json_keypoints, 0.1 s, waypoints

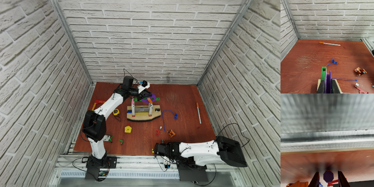R 103 -130 17, 41 5 -91, -2 100 4, 29. L 384 -20 284, 5 -96 -26, -100 -5 -1, 10. Camera -107 56 915, 62 -1 -79, 1 -100 2
{"right": {"points": [52.9, -136.0, 125.5, 103.3, -154.4, 15.4, 102.1, -105.6, 17.6]}, "left": {"points": [377.1, 95.7, 315.4, 368.7, -20.7, 283.9, 398.5, -19.1, 284.2]}}

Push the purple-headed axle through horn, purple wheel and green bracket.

{"right": {"points": [52.1, -134.8, 125.7, 102.6, -139.9, 16.5, 102.1, -120.0, 17.2]}, "left": {"points": [377.2, 96.2, 313.9, 373.4, -20.2, 283.4, 393.3, -19.2, 283.5]}}
